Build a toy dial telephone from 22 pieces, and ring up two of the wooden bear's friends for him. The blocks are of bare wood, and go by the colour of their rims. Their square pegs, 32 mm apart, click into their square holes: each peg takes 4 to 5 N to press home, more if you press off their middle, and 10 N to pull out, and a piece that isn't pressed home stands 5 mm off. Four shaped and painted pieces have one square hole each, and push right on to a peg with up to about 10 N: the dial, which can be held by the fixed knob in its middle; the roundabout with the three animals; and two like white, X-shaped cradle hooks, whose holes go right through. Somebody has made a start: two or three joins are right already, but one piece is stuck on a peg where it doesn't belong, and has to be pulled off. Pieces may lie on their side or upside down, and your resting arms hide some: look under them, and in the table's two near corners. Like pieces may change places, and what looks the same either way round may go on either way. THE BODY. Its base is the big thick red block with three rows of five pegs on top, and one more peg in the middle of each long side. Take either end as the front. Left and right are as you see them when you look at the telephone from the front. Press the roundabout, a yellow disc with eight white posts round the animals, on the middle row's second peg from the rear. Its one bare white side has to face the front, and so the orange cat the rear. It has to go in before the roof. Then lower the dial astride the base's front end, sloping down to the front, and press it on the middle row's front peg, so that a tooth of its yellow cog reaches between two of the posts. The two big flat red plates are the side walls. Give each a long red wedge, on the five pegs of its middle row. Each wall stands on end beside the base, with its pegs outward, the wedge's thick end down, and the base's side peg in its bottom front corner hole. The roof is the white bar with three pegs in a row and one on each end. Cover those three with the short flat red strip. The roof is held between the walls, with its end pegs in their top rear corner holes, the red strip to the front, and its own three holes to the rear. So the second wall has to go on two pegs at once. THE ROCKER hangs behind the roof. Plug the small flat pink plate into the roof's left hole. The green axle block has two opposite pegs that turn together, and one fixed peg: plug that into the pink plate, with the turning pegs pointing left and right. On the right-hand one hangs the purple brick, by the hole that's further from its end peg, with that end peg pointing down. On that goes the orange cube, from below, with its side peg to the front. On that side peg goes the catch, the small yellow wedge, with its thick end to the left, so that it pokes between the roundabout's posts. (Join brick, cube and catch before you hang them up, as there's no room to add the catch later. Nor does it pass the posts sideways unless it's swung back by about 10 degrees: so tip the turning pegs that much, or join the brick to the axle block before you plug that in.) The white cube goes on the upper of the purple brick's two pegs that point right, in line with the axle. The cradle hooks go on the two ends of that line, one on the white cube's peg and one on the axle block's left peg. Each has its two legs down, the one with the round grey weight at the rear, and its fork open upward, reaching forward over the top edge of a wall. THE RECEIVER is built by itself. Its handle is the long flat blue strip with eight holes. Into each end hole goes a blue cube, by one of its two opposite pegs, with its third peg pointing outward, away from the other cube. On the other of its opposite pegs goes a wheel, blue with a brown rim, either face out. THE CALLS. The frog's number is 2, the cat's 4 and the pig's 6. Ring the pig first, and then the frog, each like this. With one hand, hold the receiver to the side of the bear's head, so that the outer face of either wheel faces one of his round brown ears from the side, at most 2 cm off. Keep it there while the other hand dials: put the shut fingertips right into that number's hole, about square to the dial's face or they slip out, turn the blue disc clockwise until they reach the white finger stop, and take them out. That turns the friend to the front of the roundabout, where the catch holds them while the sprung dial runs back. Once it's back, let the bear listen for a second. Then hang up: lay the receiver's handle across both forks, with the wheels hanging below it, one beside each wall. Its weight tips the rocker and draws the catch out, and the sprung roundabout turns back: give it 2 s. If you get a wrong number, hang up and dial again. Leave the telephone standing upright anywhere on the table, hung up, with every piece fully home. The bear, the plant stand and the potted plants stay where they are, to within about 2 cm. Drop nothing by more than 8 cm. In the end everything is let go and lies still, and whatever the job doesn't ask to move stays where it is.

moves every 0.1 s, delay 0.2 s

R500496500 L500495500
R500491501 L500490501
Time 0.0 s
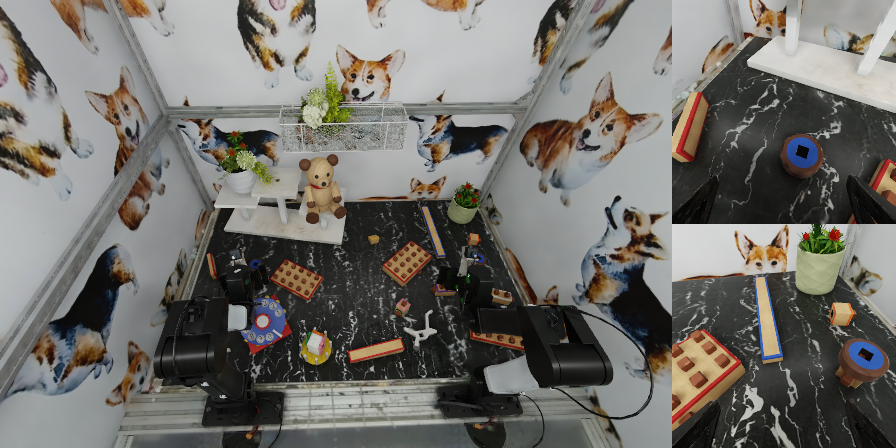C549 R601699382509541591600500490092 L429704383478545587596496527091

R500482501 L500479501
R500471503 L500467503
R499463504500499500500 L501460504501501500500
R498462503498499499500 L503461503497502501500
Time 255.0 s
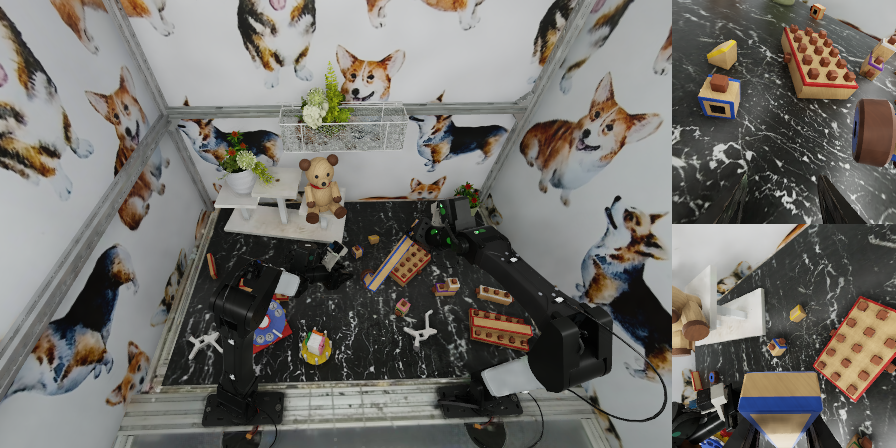C549 R560667388458568561579560487031 L515710382582546535549477416050

R501505496 L493497536515496502500
R501505496 L495502531512496502500
R501506496 L497504529511496502500
R501505496 L497502527510496502500
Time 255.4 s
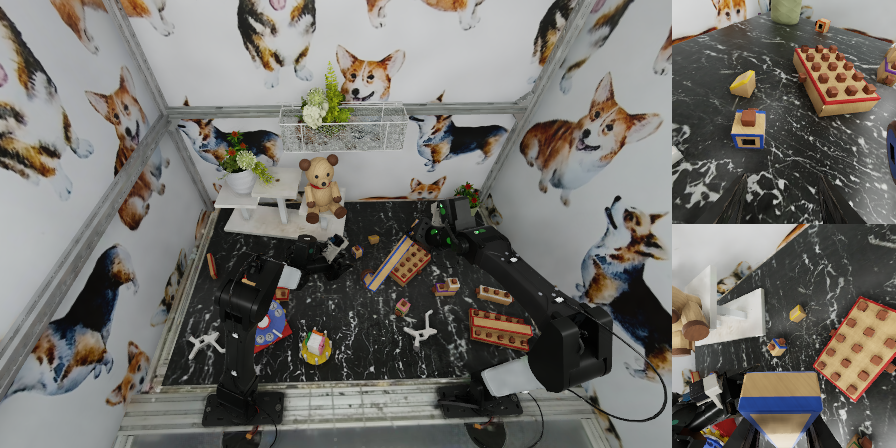C549 R560667388458568561579560487031 L515708390582542539548488413050

R501505497 L496501526509495501500
R501503497 L497501524508495501500
R501503497 L499503523507495501500
R501503497 L500504521507494501500
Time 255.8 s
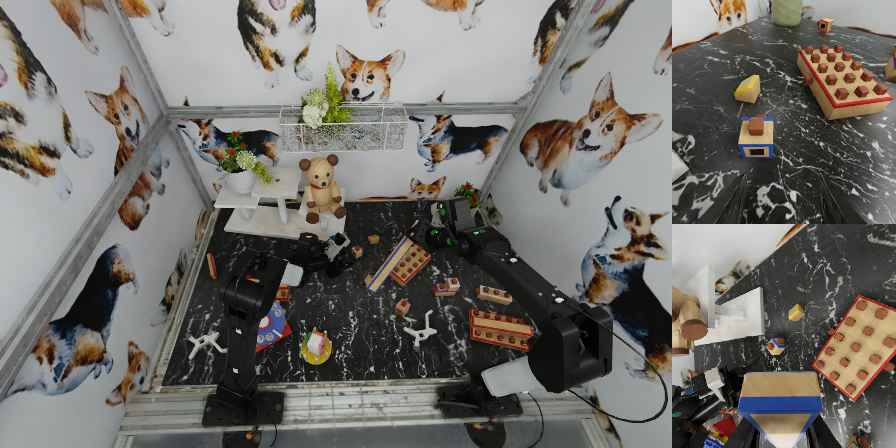C549 R560667388458568561579560487031 L516709394582541540547492412050

R501504498 L499504520506494501500
R501504497 L497503518506494501500
R501503498 L495501518506494501500
R501503498 L495501517506494501500
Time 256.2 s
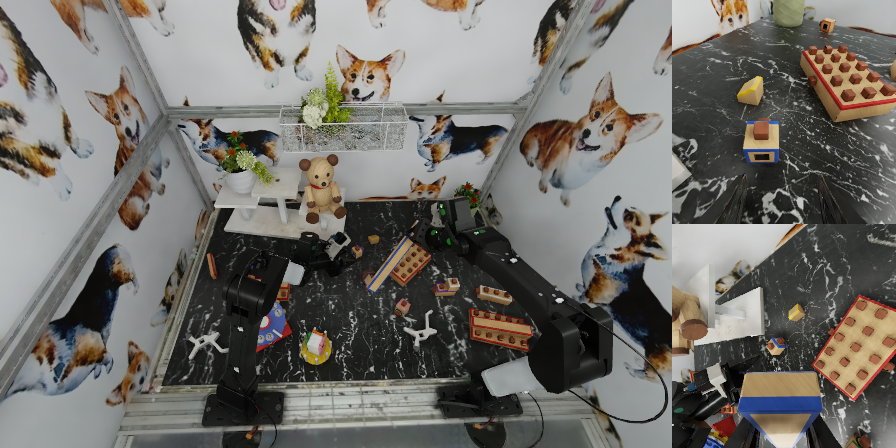C549 R560668388458568561579560487031 L517710395582541541547493412050

R501502498 L496501517506494501500
R501502498 L496501517506494501500
R501502498 L496501517506494501500
R501503498 L495501517506494501500
R501503498 L496501517506494501500
R500503499 L496501514505495501500
R500502499 L497500513505496501500
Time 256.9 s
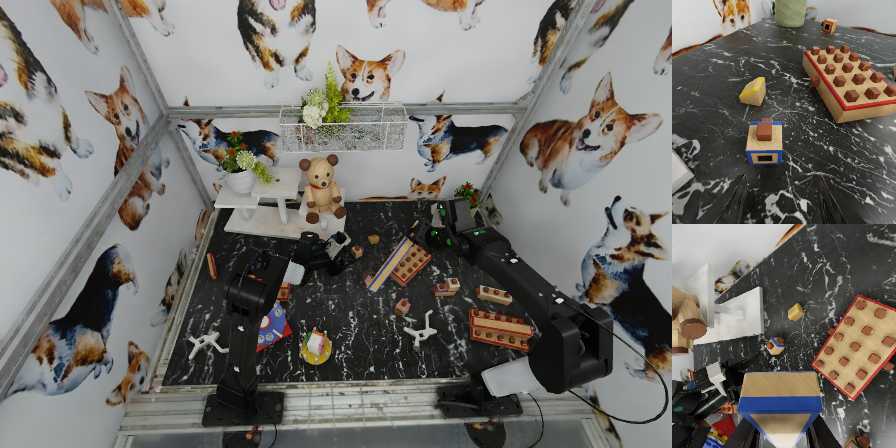C549 R560668387459568560579560487031 L516710396581540542548494412050

L497500512505496500500
L497500512504496500500
L497500511504496501500
R500502499 L497501511503496501500
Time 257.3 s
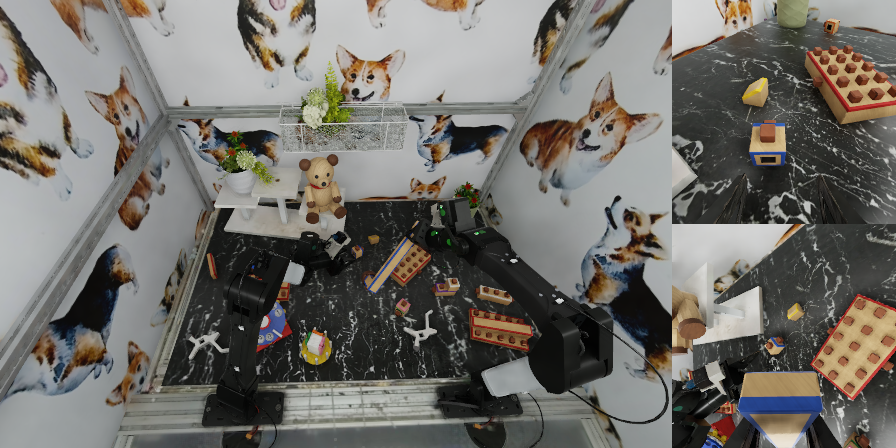C549 R560668387459568560579560487031 L516710397581540542548495412050

L497501510503496501500
L497501511503496501500
L497502510503496501500
L497502510503496501500
L497502510503496501500
L496502510503496501500
L496502510503496501500
L497501509503497501500
L498500508503497500500
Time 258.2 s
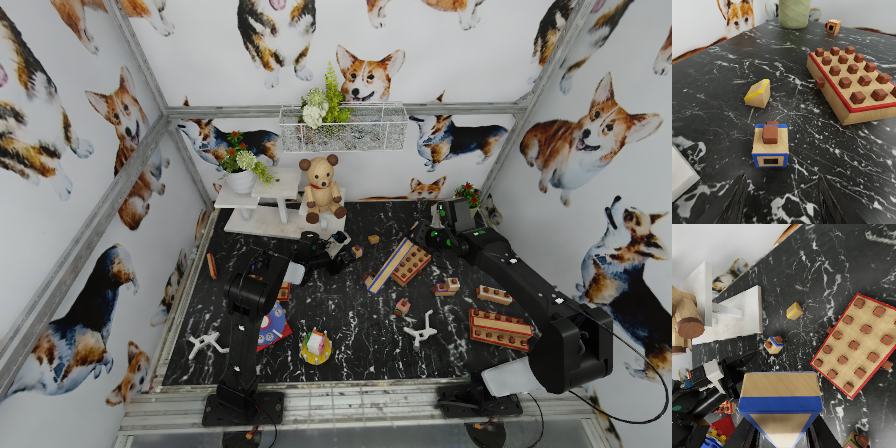C549 R560668387459569560579559487031 L516710397581540543549496413050

L498500507503497500500
L498500507503497500500
L498501507502497500500
L498502506502498500500
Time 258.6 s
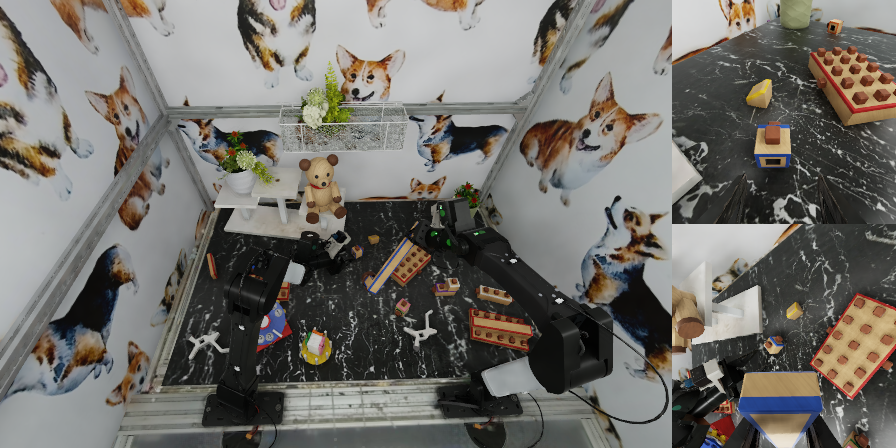C549 R560668387459569560579559487031 L516710398581540544549496413050

L498502506
L502507510501497501500
L506511514501496502500
L505510514501496502500
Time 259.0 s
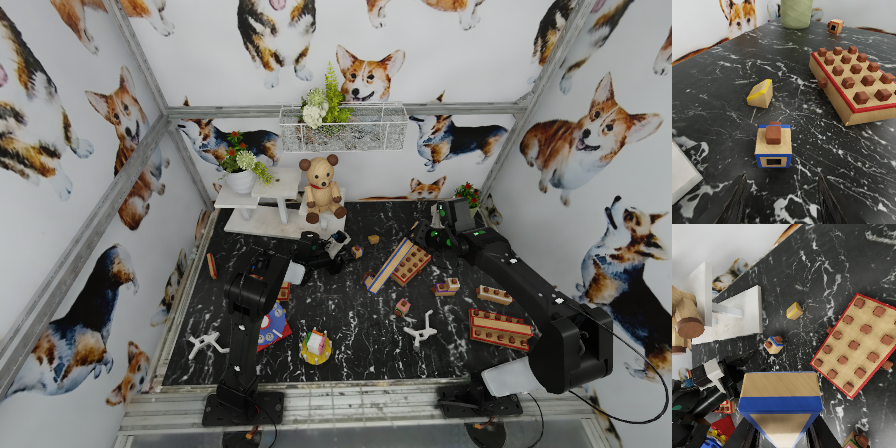C549 R560668387459569560579559487031 L516710398580540544549496413050

L507510512501496502500
L509508511501497501500
L508507511
L507506510
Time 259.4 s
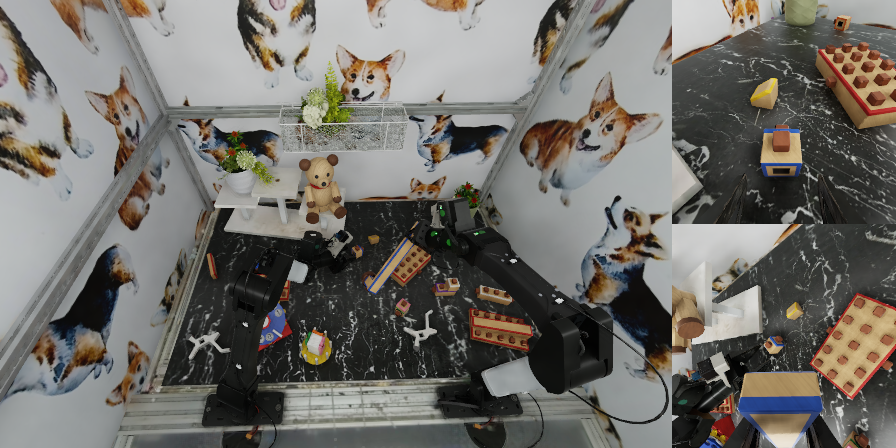C549 R560668387459569560579559487031 L518712401579540546551498414050

L505506509
L505505510
L506505509500498501500
L506506508
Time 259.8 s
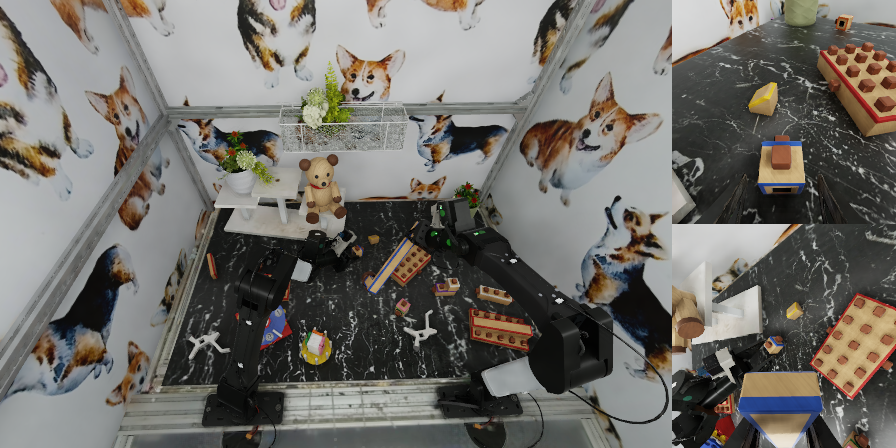C549 R560668387459569560579559487031 L521713403579540546550499414050

L505506506500499500500
L504506505
L501506504
L501504504
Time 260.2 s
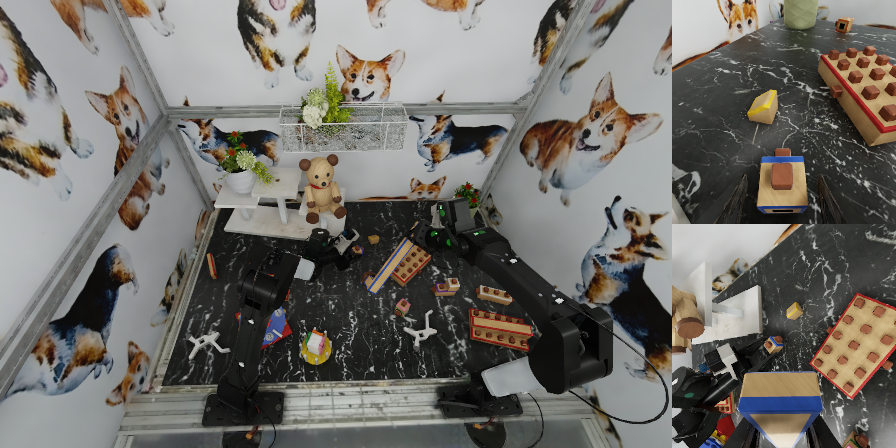C549 R560668387459569560579559487031 L523713404580539546550500413050

L500503504
L500503504
L500503503
L500503503
L500503503
L500503503
L500503503
L500504503
L500503504
L500502503
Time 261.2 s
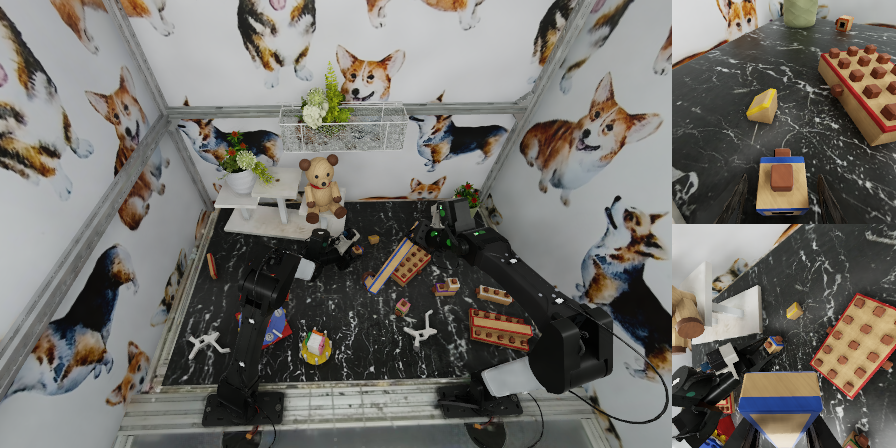C549 R560668387459569560579559487031 L524713405580540546550500413050

L499501503
L499500503
L499500503
L499500503
L499500502
L499500503
L499500502
L500500502
L500500502
L500500502
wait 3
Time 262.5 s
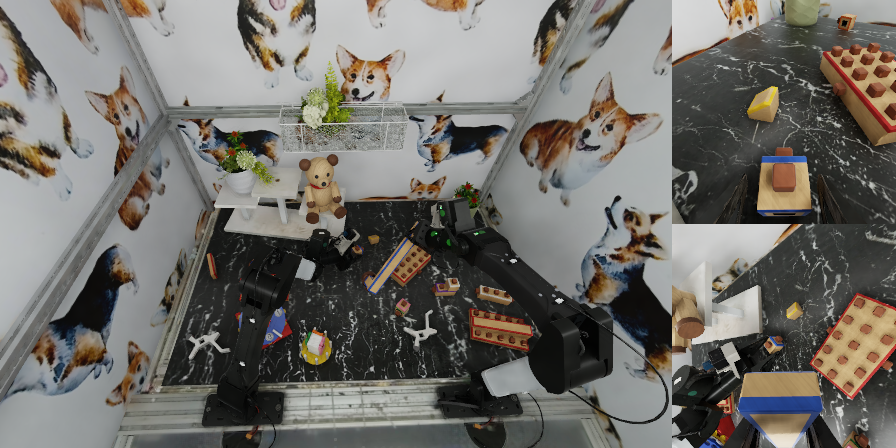C549 R560668387459569560579559487031 L524714405579540546550499414050

L500500501500499500460
L500500501500499500460
L500499501500500500468
L500499501501500500470
L500499501501500500470
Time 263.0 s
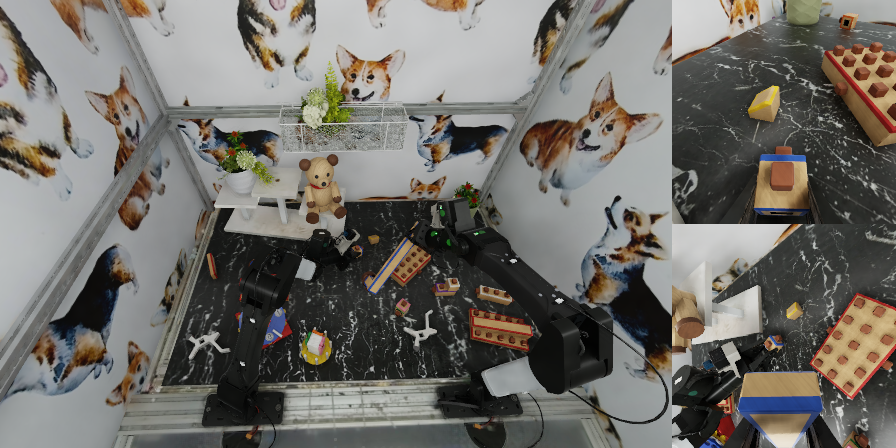C549 R560668387459569560579559487031 L524714405579540546551499414031

L499500500500500500470
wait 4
L500492500
L500485500
L501473499
L502459497500500499490
L508451486500499496490
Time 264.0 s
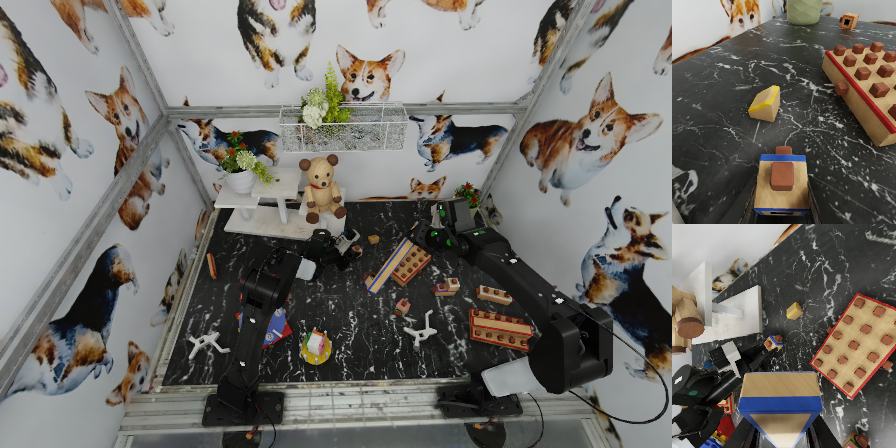C549 R560668387459569560579559487031 L524715405579541546551499414031

L514446478500498493490
L516453471499497492490
L515462466496497490490
L512465467495495488490
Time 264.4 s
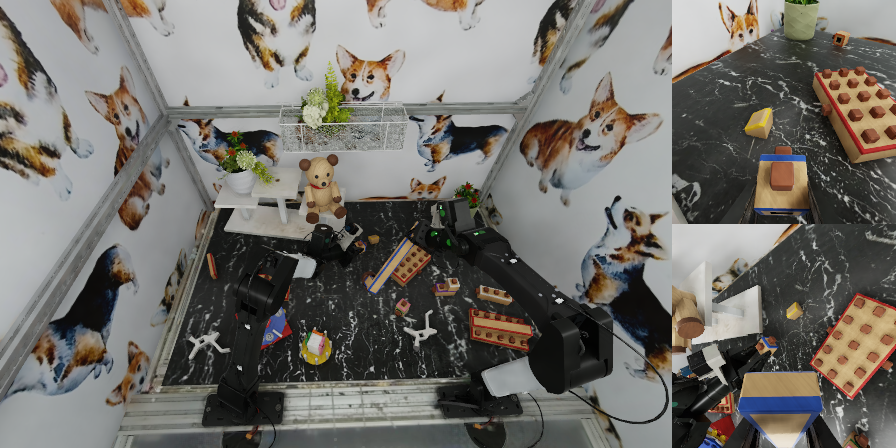C549 R560668387459569560579559487031 L527704402580539546552496414031

L510462468495494486490
L510452472495494483490
L510443476495495479490
L506448484496495481490
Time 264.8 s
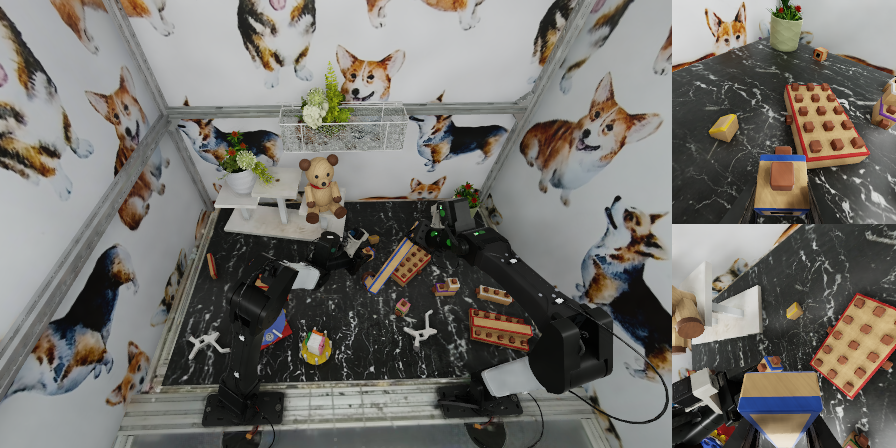C549 R560668387459569560579559487031 L532698390582536545553485417031

L504447487495496480490
L503447486493496479490
L501456488494497483490
L501451487493498481490
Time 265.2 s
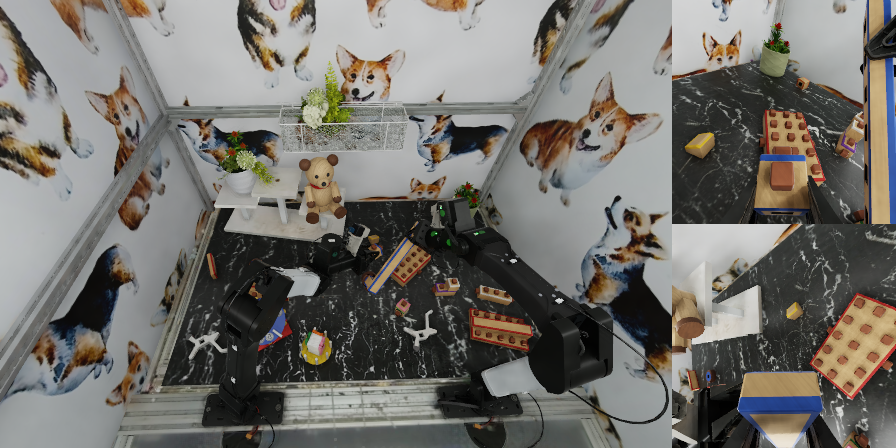C549 R560668387459569560579559487031 L535685385585524546552470420031

L501448487492499479490
L500456488493500483490
L500452486493501482490
L499448485492502480490
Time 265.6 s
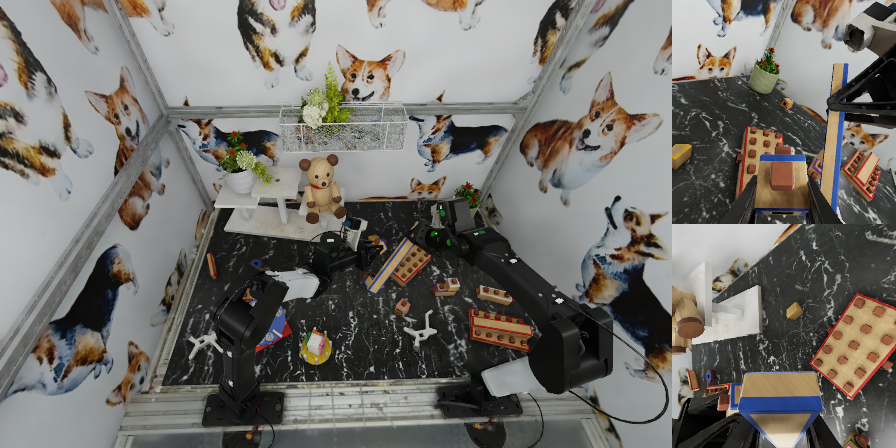C549 R560668387459569560579559487031 L537674383587514547548454425031

L499455487494501483490
L498450485493503481490
L498446484492504480490
L498453486494504483490
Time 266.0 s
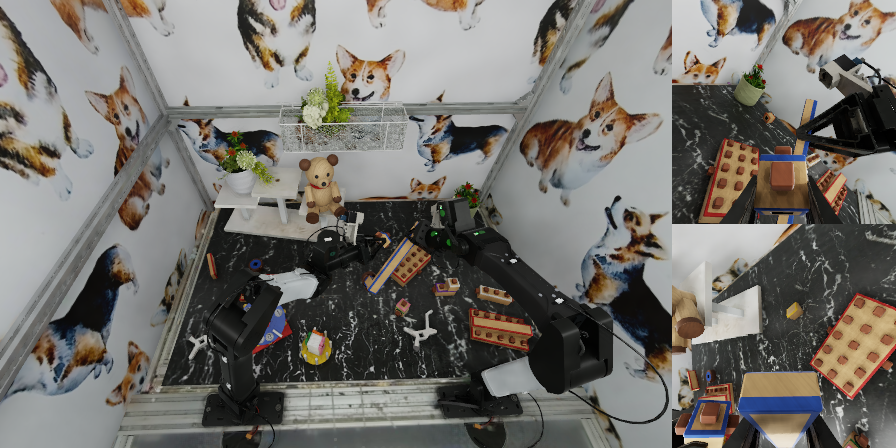C549 R560668387459569560579559487031 L537664381588505546540441430031

R497491498501499503490 L498445484494505481490
R494483496503498506490 L497440483493507479490
R489466490506495512490 L496431481491509477490
R483450484509493518490 L495423480491510475490
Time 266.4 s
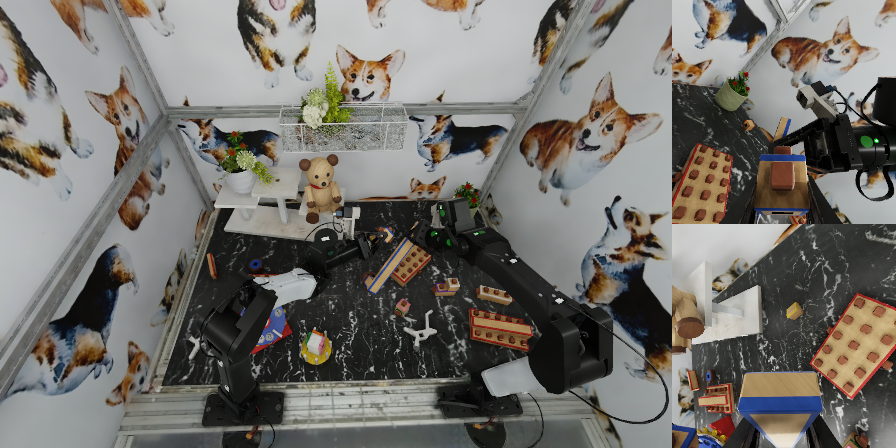C549 R560668387459568560579560487031 L537656380589496545529428437031

R480439478511491522490 L493421481491511474490
R479436475512489523490 L491424482491512475490
R479439472512488523490 L488428487490514476490
R480441470511486523490 L487430489489515477490
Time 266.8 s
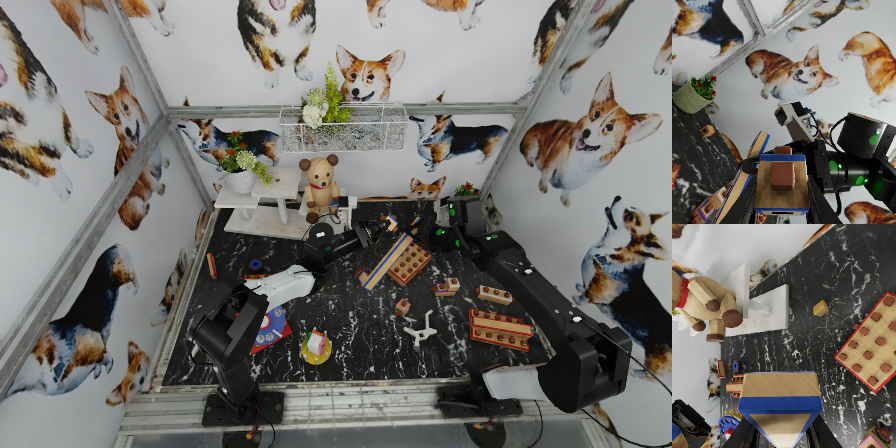C549 R557656382446557562571570497031 L537639377590482540508417445031

R482442466510485522490 L481432506490516478490
R484440463511484521490 L476436521490516480490
R487446462510485519490 L484455518491514485490
R489451463509486516490 L496477507491512491490
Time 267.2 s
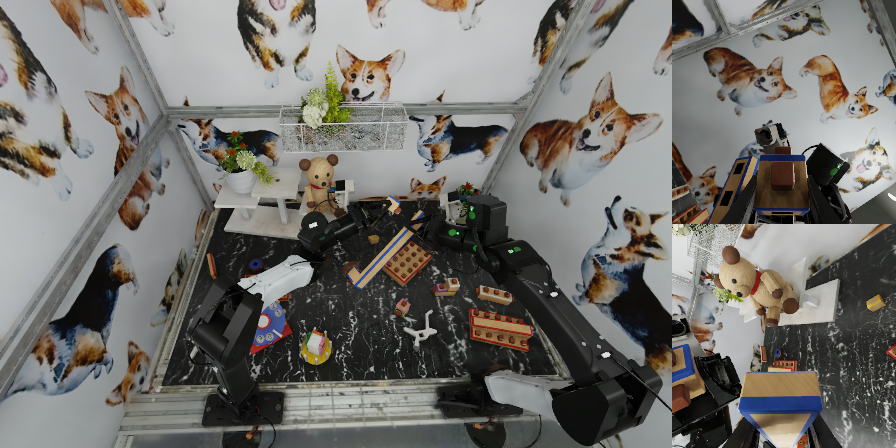C549 R551639372429537560555582514031 L534620378589466531481412455031

R490459467508487514490 L506490494493511495490
R489464474507487512490 L513492485496508497490
R488468480506488511490 L514492481499504498490
R488473485505490509490 L513493480
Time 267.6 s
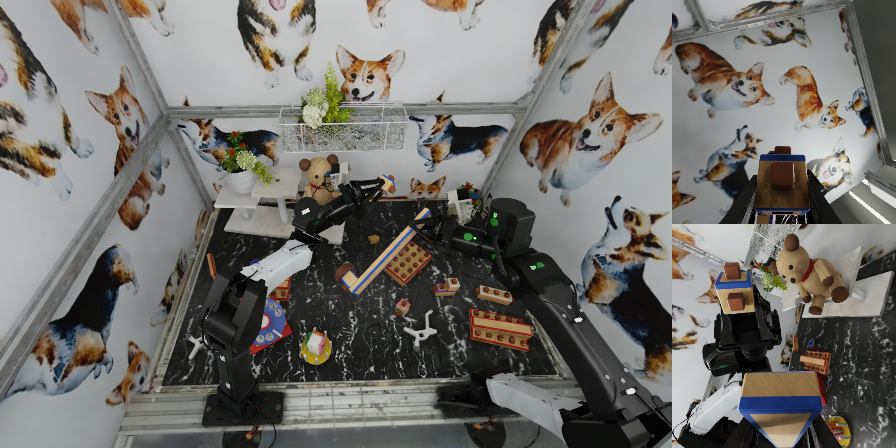C549 R549627362419522554542587527031 L531613383587459526469412465031

R487479494504493506490 L507493485
R488483500503496505490 L501493490
R489485505503497504490 L498494493501497499490
R491486509503499503490 L497494493501497499490
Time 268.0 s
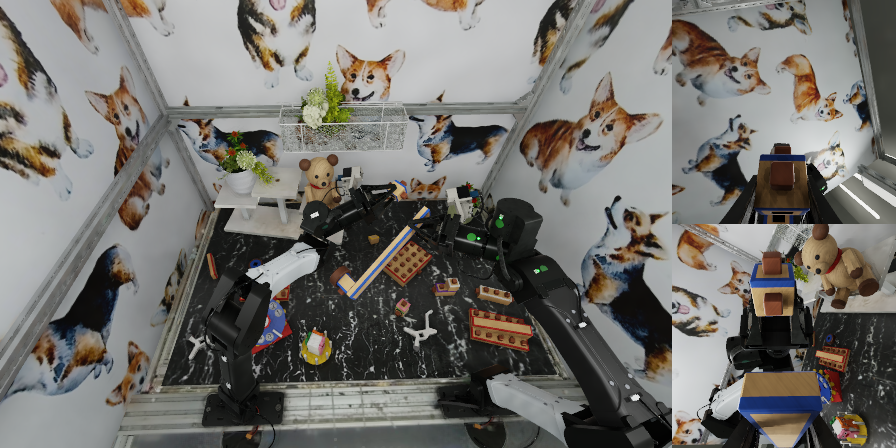C549 R546621358413514547533588534031 L538613378588459521466411469031

R492486510503500503490 L497494492502497500490
R494484507504500503490 L496493492502498500490
R495482507504500503490 L495492493502498500490
R495481508504501503490 L494492494502497499490
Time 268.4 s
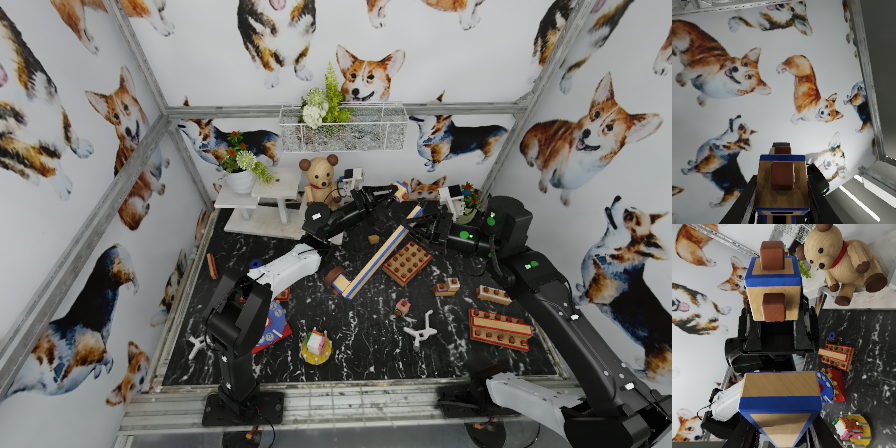C549 R543622360412514545531589533031 L539613378588458522466411469031

R494482509504501503490 L494492494502497499490
R496483507504501503490 L494492494502498499490
R498484505504501503490 L494491493502498500490
R500483504504501503490 L494491493502498500490
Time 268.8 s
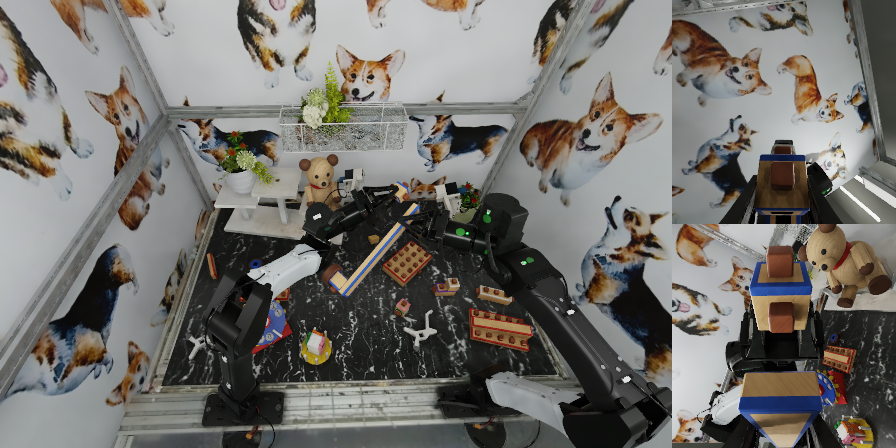C549 R541622361412514545531589534031 L539614378588459523466411469031

R500484503504500503490 L494491493502498500490
R500484503504500502490 L494491493502498499490
R500484503504500502490 L494490493503498499490
R499484502503500502490 L494491494503498499490
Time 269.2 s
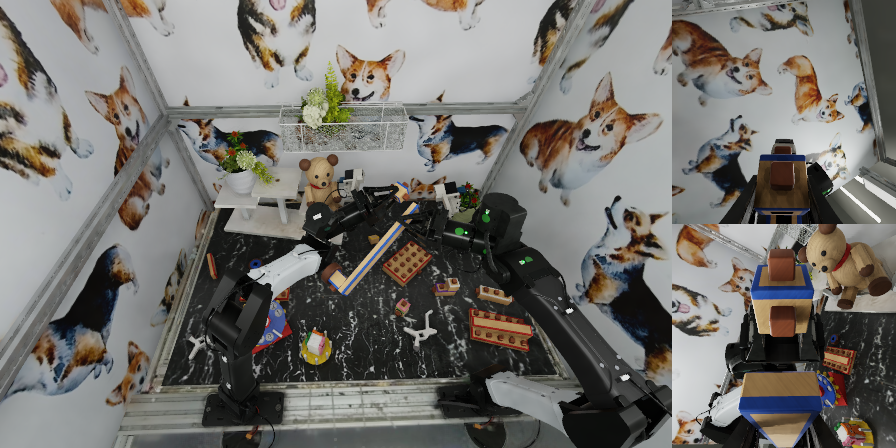C549 R541621362412514545531589534031 L539614378588459523466411469031

R499485502503500502490 L496493496
R500487502503500502490 L496494496
R500488503503500502490 L496494496
R500488503503500502490 L496494496
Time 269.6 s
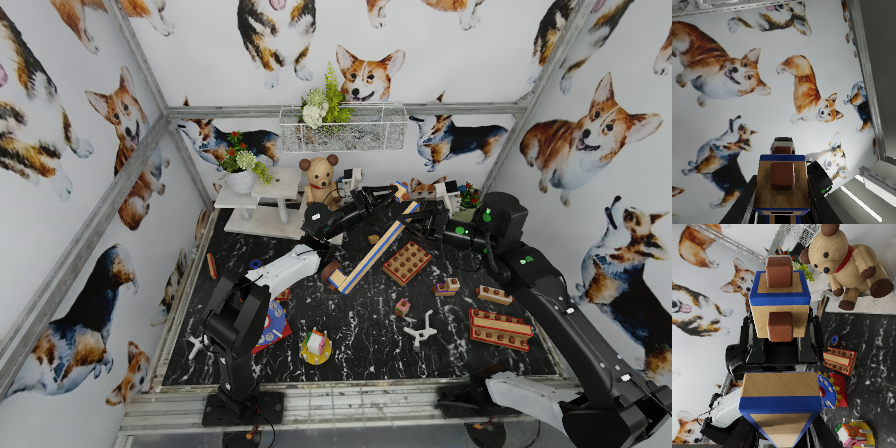C549 R541620362412513545531589535031 L538613377588458523466411468031

R500488503503500502490 L496494496
R499488502503500502490 L496494496
R499488502503500502490 L497495496
R499488502502500502490 L498496498
R500488502502500502490
R500489502502500502490 L500502501
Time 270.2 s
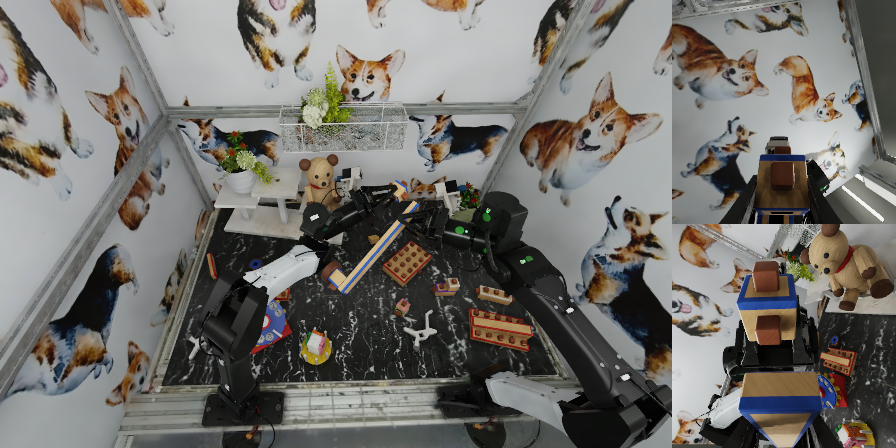C549 R541620362412513545531589535031 L537611376588457523466412466031

R500490501 L500502501
R500490501 L500502501
R500490501 L500502501
R500490501 L500502501
R499490501 L500502501
R499490501
R500491501
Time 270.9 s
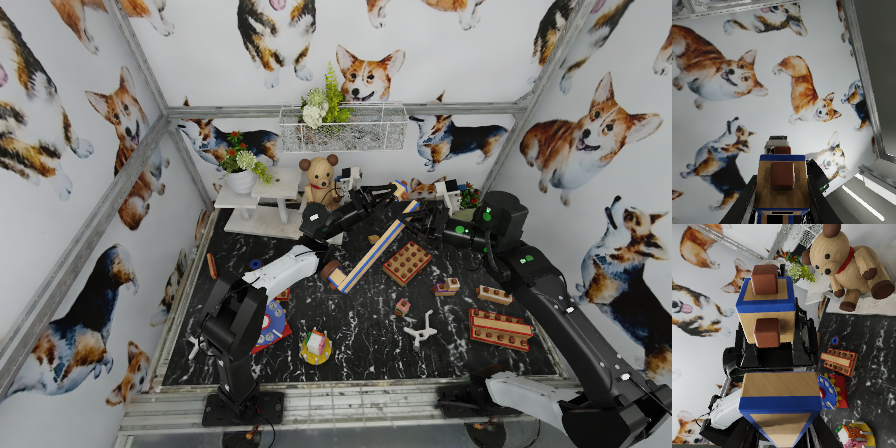C549 R541620362412513545531589535031 L537611376587457523466412466031

R500493501
R500493501
R499493501
R500493501
R500493501
R500493501
R500493501
R500493501
R499494501
R499495500
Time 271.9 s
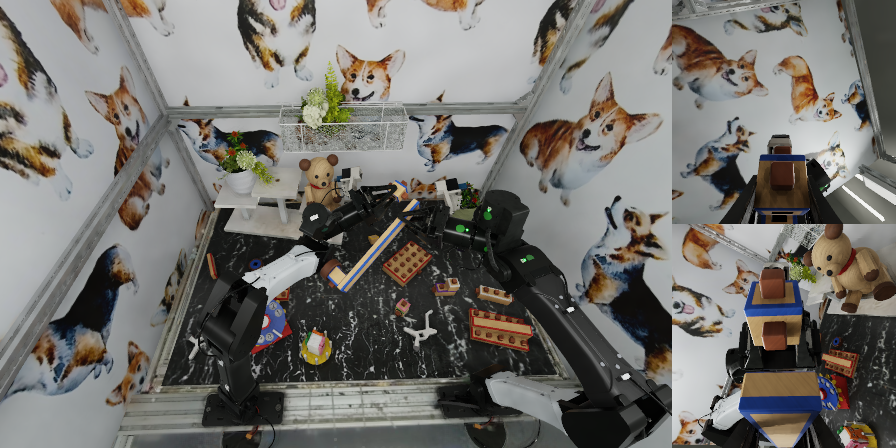C549 R541619362412512545530589535031 L537611376587457523466412466031

R499495500
R500495500
R500495500
R500496501
R500496500
R500495500
R500496500
R500496500
R500496500
R500496500
R500496500
R499496500
R499497500
R499498500
hold
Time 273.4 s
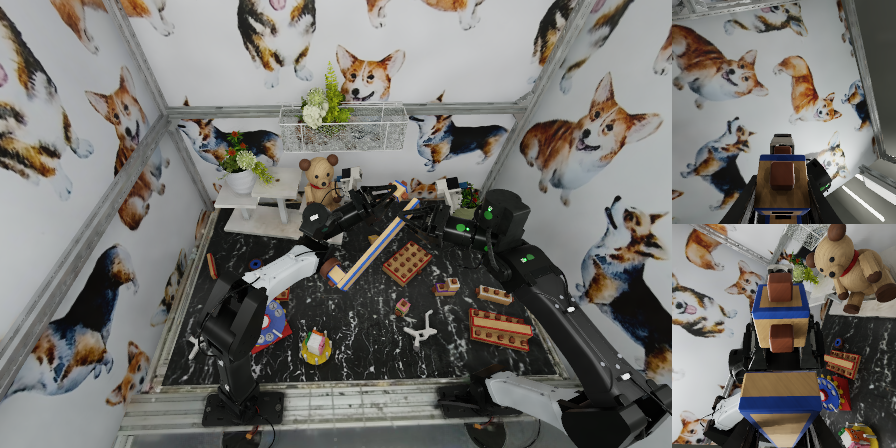C549 R541618362412511545529588536031 L537611376588457523466412466031

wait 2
L501501495
L503503487499500500490
L503503483
L501496484
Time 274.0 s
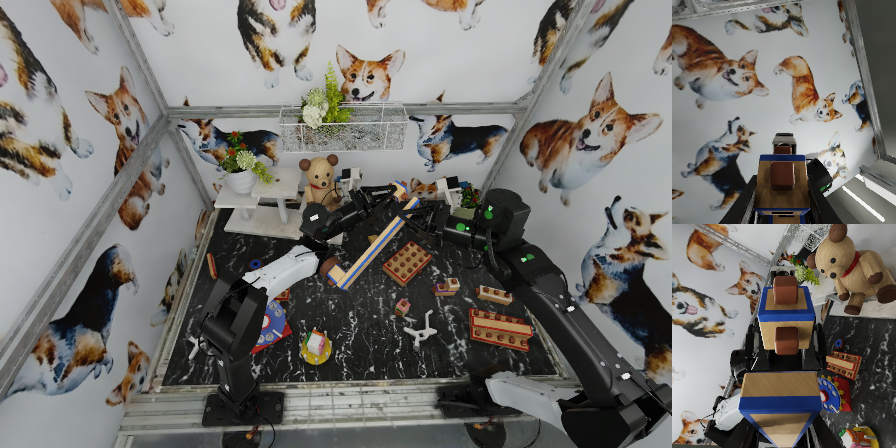C549 R541618362412511545529588536031 L537612376588458524467412467031

L498489489503499498490
R502499502 L497489494503499498490
R502500503 L498491495502499498490
R501500502 L499491494
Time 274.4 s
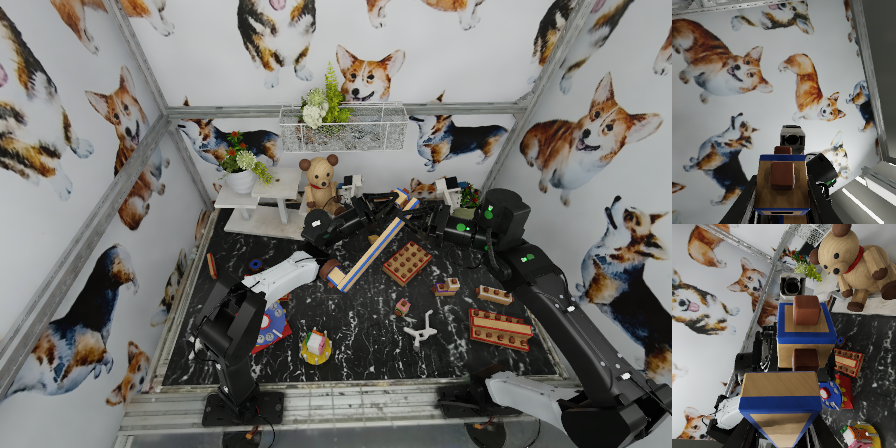C549 R540617361411510544528589536031 L538614373588460524468411469031

L499491494
R501500502 L499492493
R502500502 L499492493
R502500502 L499492493
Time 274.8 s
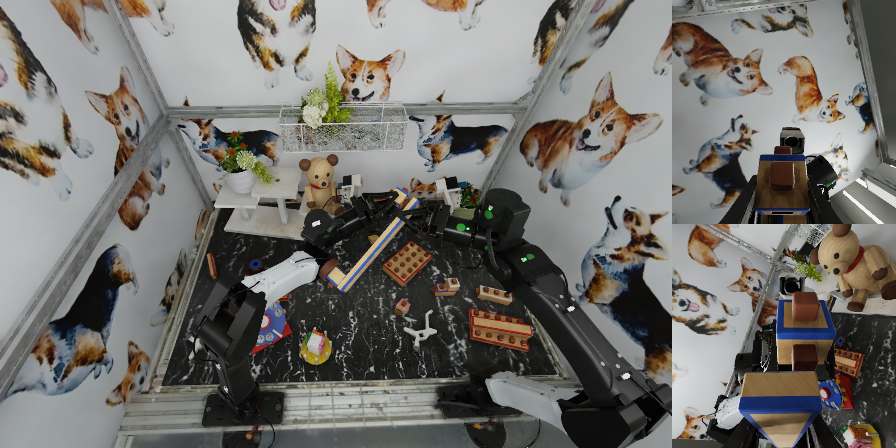C549 R540617361411510544528589536031 L538614374588459526468411468031

R501500502 L499491493
R501500502 L499492493
R501500502 L499492493
R502500502 L499492493
R502500502 L499491493
R501500502 L499491493
R501500502 L499492493
R501500502 L499492494
R502500503 L500493494
R502500503 L500493494
R502501503 L499493494
R501500502 L499493494
R501500502 L500493494
R501501503 L500493495
R502501503 L500493495
R502500503 L500493495
R502501503 L500493495
R501500502 L500493495
R501501502 L500493495
R501501502 L500493495
R502501503 L500493495
R502501503 L499493495
R502500503 L499494496
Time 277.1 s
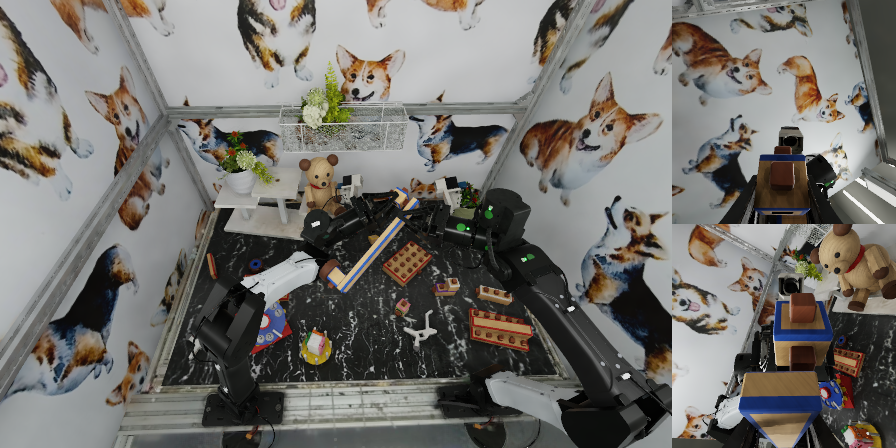C549 R540617361410510543528589536031 L538614373587459525467411468031

R502501503 L500496497
R502501504501503499490 L500498499
R502502504501503499490
R502502504501503499490
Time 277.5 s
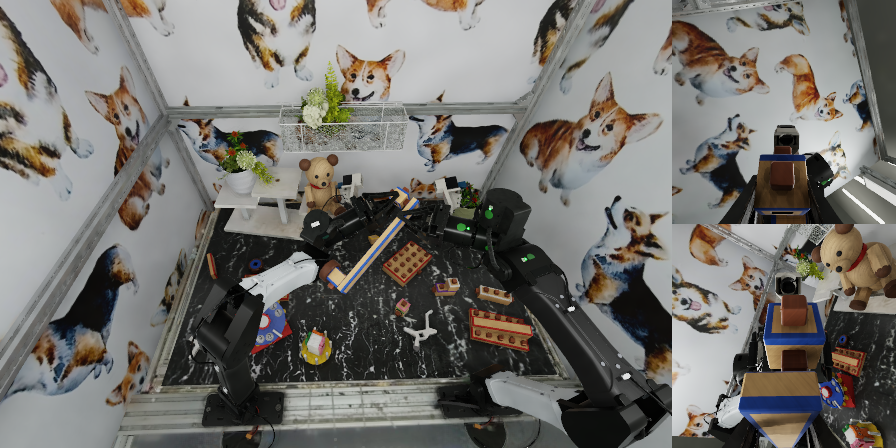C549 R540617361410510543527589537031 L538612372587458525467412467031

R502502504501503499490
R503502504501503499490
R503502505501503499490
R503502505501503499490
R502502504501503499490
R502502504501503499490
R502502504501503499490
R502502504501503499490
R502502504501503499490
R503502504501503499490
R503502505501503499490
R503502505501503499490
R502502504501503499490
R502502504501503499490
R502502504501503499490
R503502505501503499490
R503502504501503499490
R502502504501503499490
R502502504501503499490
R502502504501503499490
R503502505501503499490 L498499498500499500490
R503502504501503499490 L496498497500498501490
R503502504501503499490 L495497496500497501490
R502502504501503499490 L496498496
R502502504501503499490 L498502497
R503502505501503499490 L500508499497499502490
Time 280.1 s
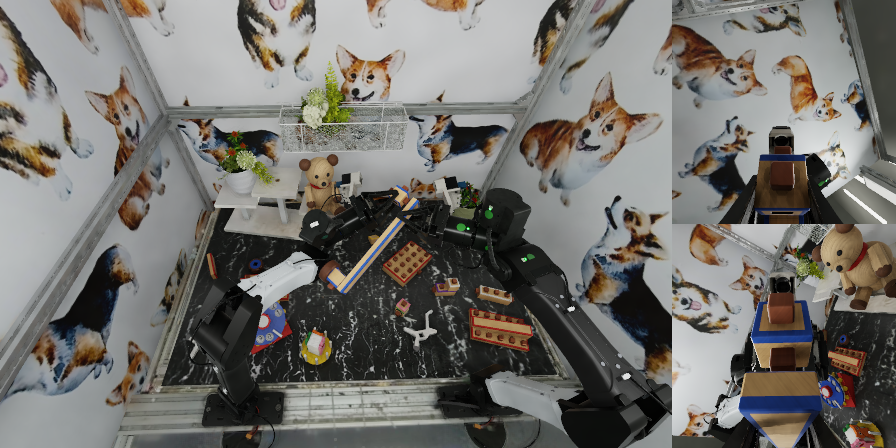C549 R540617361410510542527589536031 L537611372587457525466412465031

R503502505501503499490 L501511500496500503490
R503502505501503499490 L501511500496500503490
R503502505501504499490 L501511500496500503490
R503502505501504499490 L501510500497500502490
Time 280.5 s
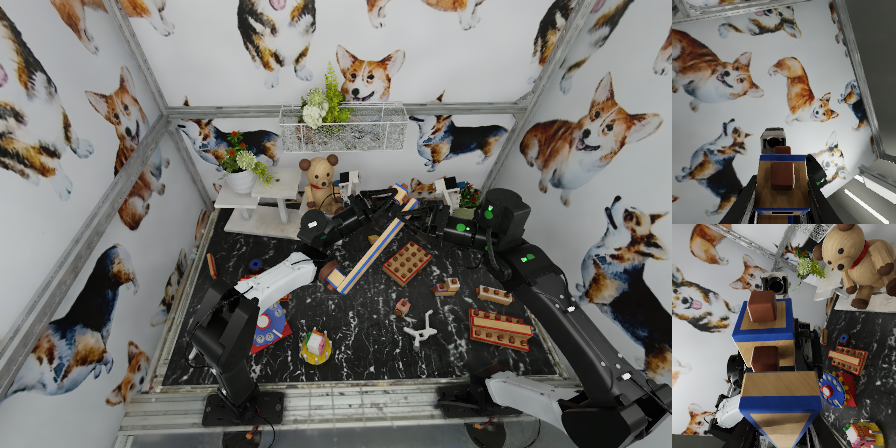C549 R539617361410510542527589536031 L536609371586456526466413464031

R503502505501504499490 L501510500497500502490
R504502506501504499490 L501509500497500502490
R504502506501504499490 L501509500497500502490
R503502505501504499490 L501509499497500502490
R503502505501504499490 L501510499497501502490
R503502505501504499490 L501510499497501502490
R504502506501504499490 L501510499497501503490
R504502506501504499490 L501510499497501502490
R503502505501504499490 L501509499497501502490
R503502505501503499490 L501510499497501502490
R503502505501503499490 L501510499497501503490
R503502505501503499490 L501510499497501502490
R503502505501503499490 L501510499497501502490
R503502505501503499490 L501510499497501503490
R503502505501503499490 L501510499497501503490
R503502505501503499490 L501510499497501502490
R503502505501503499490 L501510499497501502490
R503502505501503499490 L501509499497501502490
R503502505501503499490 L501510499497501502490
R503502505501503499490 L501510499497501502490
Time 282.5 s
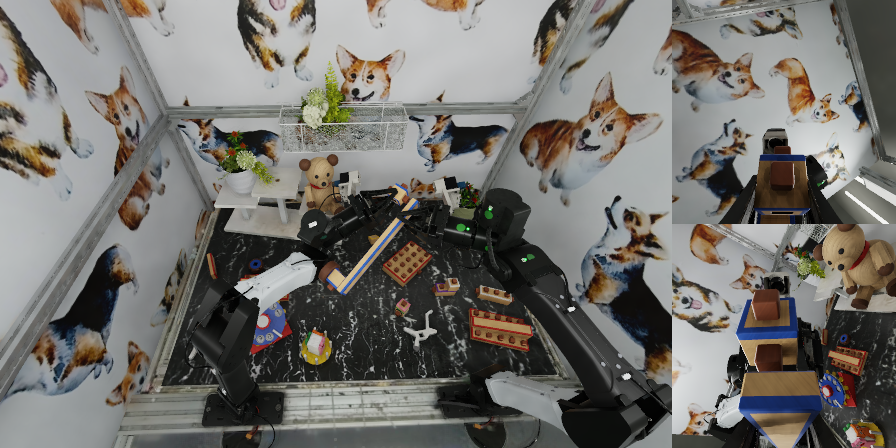C549 R539617360410510542527589537031 L536609371586456526466413464031

R502503505500503499490 L501509499497501502490
R502503505500503499490 L501509499497501502490
R502503505 L501509499497501502490
R502503505 L501509499497501502490
